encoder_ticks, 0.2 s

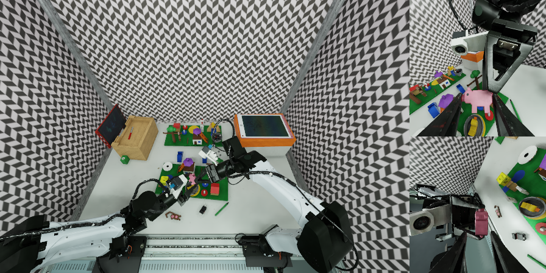R joints 28 81 62 -41 -60 13, 199 -27 230, -19 88 -43, 45 -31 -84, 39. L joints -63 65 20 41 -15 9, 203 3 220, 67 -74 -7, -74 -65 -15, 48. Camera -47 -54 795, 64 1 -77, 0 -100 -1
2370,2964,2757,1585,1361,2190,39,1332,2785,2280,2519,1872,2150,48

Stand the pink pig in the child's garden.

2380,2959,2746,1627,1387,2217,38,1332,2785,2280,2519,1872,2150,37
